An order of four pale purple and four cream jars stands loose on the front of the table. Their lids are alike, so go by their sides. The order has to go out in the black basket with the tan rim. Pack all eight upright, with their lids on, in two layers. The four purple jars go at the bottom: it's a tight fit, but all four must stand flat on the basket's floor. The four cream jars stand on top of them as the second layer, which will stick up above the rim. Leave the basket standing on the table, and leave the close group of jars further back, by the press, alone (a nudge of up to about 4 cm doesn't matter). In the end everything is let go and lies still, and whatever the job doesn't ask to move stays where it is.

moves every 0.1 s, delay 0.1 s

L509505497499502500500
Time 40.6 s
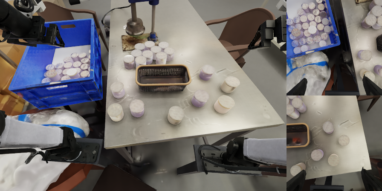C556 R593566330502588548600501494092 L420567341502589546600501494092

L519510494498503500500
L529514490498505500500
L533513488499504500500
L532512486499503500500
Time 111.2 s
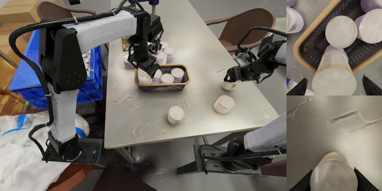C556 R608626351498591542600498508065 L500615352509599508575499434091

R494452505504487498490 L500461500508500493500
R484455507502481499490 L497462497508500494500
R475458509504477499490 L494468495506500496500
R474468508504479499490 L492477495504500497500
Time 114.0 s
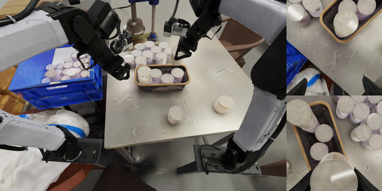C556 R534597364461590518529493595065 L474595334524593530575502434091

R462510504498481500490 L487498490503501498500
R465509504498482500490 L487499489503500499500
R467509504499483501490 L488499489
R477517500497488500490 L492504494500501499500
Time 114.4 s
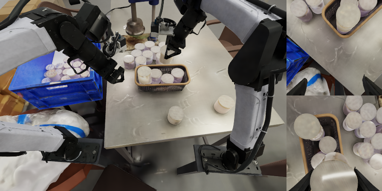C556 R522597366459591511512493599065 L470595331525591532575502434091

R487523497495493499490 L494510497498501500500
R493526496494496498490 L497514498497501501500
R495525495494497498490 L499512498
R496525494494497497490 L499511499497500501500
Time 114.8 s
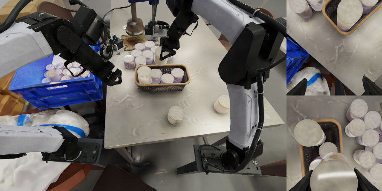C556 R517600366459591508506494600065 L468597330525592531575502434091

R497526494493497497490 L498511499497500501500
R498529494493498496490 L499512499497500501500
R499530494493498496490 L499512499497501501500
R499529494493498496490 L499512499497501501500
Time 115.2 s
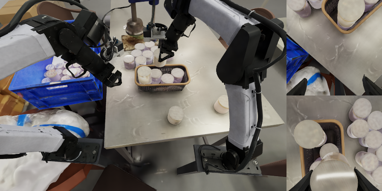C556 R516602365460591506505495600065 L468599330525592529575501434091

R499527495494498497490 L499510499
R500525496494499497490 L500508499
R501522496495499497490 L500506499
R501521496495499497490 L500506499
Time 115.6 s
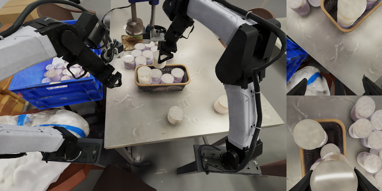C556 R516603365460592505504496600065 L467600330525593528575500434091

R501521496495499497490 L500505499
R501521496495499497490 L500505499
R501518496495499498490 L500504500
R500511498497499499490 L500503500
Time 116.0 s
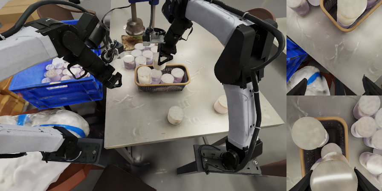C556 R516607364462592502504499600065 L467601330524593528575500434091

R500504499
hold
hold
hold
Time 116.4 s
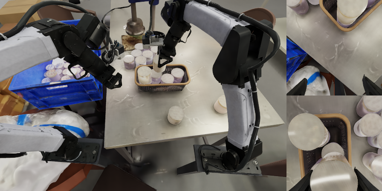C556 R516609364463593500504501600065 L467602330524593527575500434091

hold
R495502499
R491505499
R490505498
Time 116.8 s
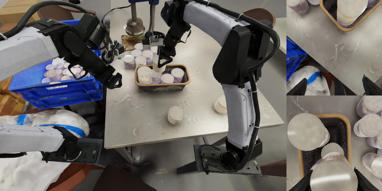C556 R516610364462593500503501600065 L467602330524593527575500434091

R491506498
R494508498
R495509499498503499490
R496507499498503499490
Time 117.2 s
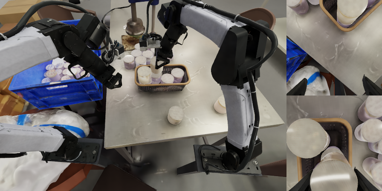C556 R513611364462593501501500600065 L467602330524593527575500434091

R497507500499503500490
R499509501499503500490
R501509499498503499490
R501503500
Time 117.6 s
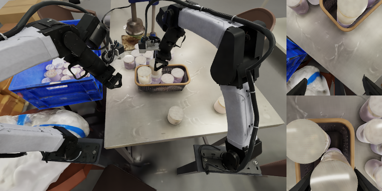C556 R512614363462593500502501600065 L467602330524593527575500434091

hold
hold
hold
R500499501500503500519
R500498501501502500519
